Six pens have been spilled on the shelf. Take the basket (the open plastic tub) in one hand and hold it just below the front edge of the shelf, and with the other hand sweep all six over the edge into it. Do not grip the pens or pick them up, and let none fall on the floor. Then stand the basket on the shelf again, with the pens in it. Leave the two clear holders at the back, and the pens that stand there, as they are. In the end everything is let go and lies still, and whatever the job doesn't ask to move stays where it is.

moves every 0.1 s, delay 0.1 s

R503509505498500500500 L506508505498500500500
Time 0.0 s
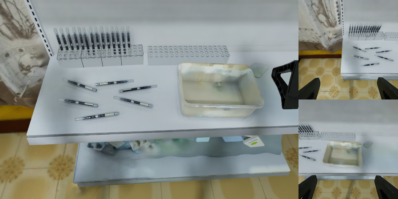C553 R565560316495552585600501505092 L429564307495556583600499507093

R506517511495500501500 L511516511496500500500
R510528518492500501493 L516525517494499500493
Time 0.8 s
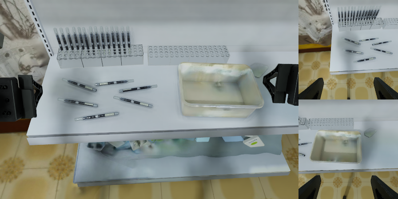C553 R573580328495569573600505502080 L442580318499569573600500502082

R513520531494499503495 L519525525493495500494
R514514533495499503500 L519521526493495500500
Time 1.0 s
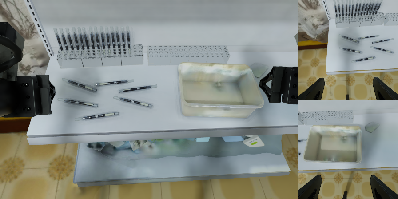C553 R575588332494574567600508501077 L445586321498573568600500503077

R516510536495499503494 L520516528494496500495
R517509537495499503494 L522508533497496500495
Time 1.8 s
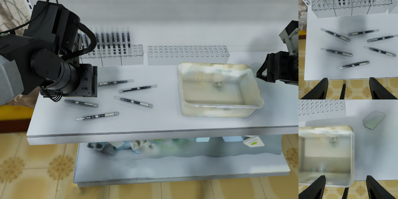C553 R585603352489586550599514497065 L461602339497586552600502504067

R503505515 L514497521499497500500
R503507515501499502500 L516498523500498500500
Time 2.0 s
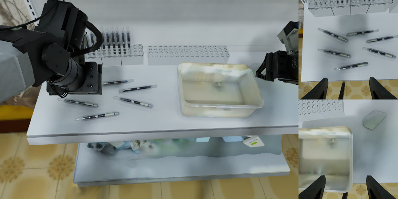C553 R586605354489586549599515497065 L462603341496587549600502504067

R502505513 L512498517
R501503512 L510497515501498500495
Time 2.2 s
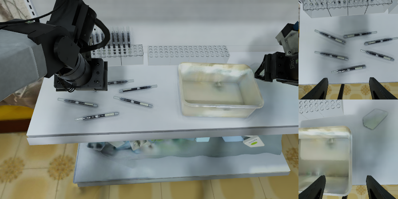C553 R586608355488587548599515497065 L465604344496588548600502504067

R500500511504499501500 L509495514501498500495
R500501510504499501500 L510496514501499500500
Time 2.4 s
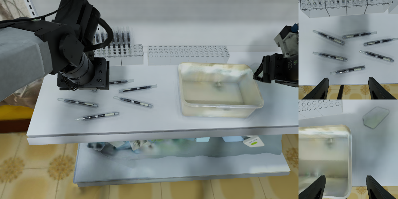C553 R586609356488587548599515497065 L466605345496588547600502505064

R498503507 L508496512
R497508505 L507496511501499500500
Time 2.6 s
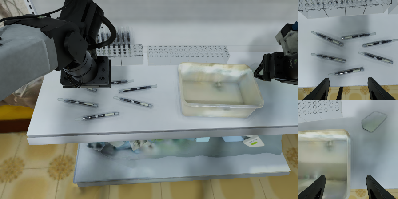C553 R587608357489586550599514497065 L466605346496589546600502505062

R496511504 L508495511
R496514503 L508496511501499499500
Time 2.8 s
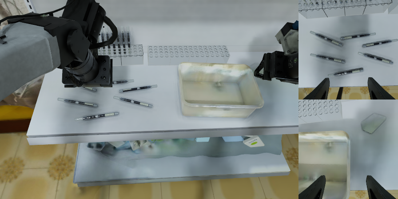C553 R587608358489585551599514497065 L467606347496589545600502505062

R496515502498499503500 L508496510
R496513501498499503500 L506495508
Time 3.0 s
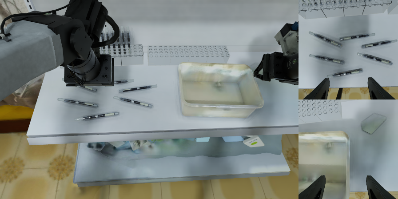C553 R587609358489585551599514497065 L468606348496589545600502505062

R496509501 L506494507
R496507501 L506493506
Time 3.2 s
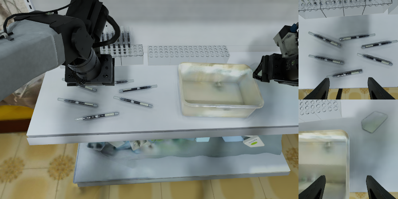C553 R587610358489586550599514497065 L468606348496589544600502505062

R497506501 L506493506
R497506501 L505494506
R497506501 L505494506
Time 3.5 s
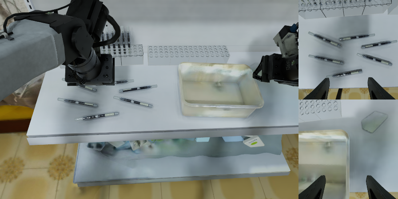C553 R587610358489586550599514497065 L468606348496589545600502505062

R497505501 L504495505
R497504501 L502498503
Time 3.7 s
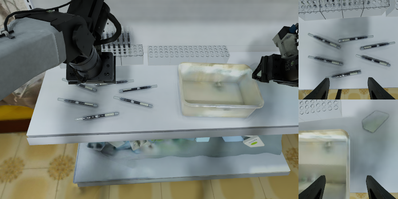C553 R587611358488586550599515497065 L469605349496589545600502505062

R498502501
hold
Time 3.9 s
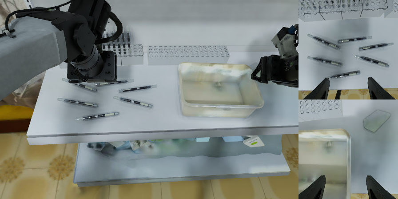C553 R586612358487586550599516498065 L469605350497589546600501505062

hold
hold
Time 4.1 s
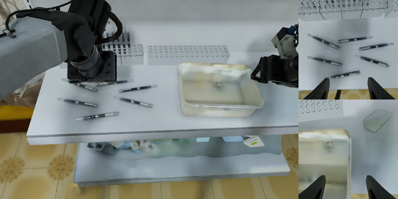C553 R586612359487586550599516498065 L469605350496589546600501505062

hold
R500504503500501499495
R500509507501501499495
R499518510500500500490
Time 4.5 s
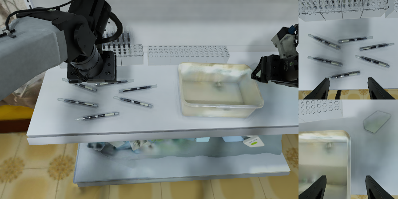C553 R587612360487585551599516498062 L469605350496589546600502506062

R497524512499500500492
R495529509498500500487
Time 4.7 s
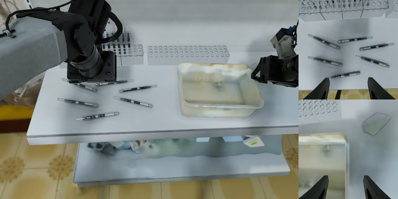C553 R587615362487585552599516497055 L469605350496589546600502506062

R493529506498500499491
R494524503498500499492
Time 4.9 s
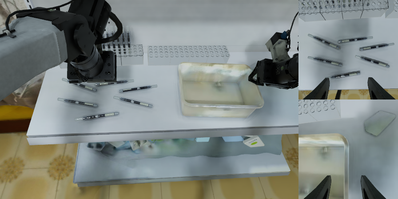C553 R586620364487585552599517498046 L469605350496589546600502506062

R496519502499500499495
R498515501499501498494
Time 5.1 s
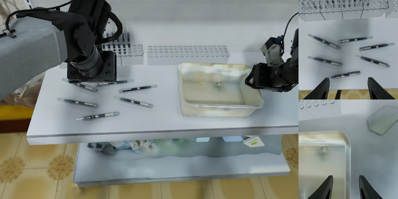C553 R585624364486585551598517498041 L469605350496589546600502506062

R499513501
R499509500498500498461
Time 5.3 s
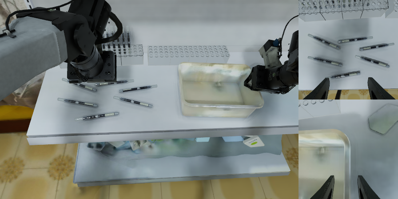C553 R585626364486585551598517498038 L469605350496589546600502506062

R500505500499500498463
R500502500499500498487
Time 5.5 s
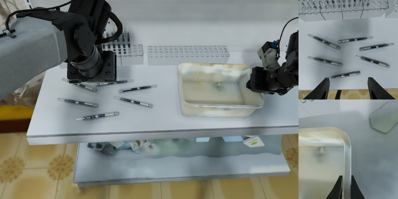C553 R585628365486585551598518498010 L469605350496589546600502506062

R500501500499500498494
R500501500499500498494
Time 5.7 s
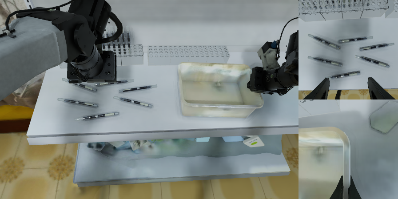C553 R585628365486585551598517498007 L469605350496589546600502506062

R500501500499500498494
R501494499
R500488498
R500476488
R502464479
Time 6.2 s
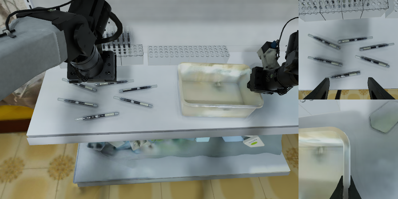C553 R585628365486585551598517498007 L469605350496589546600502506062

R503459476
R505457480505500498494
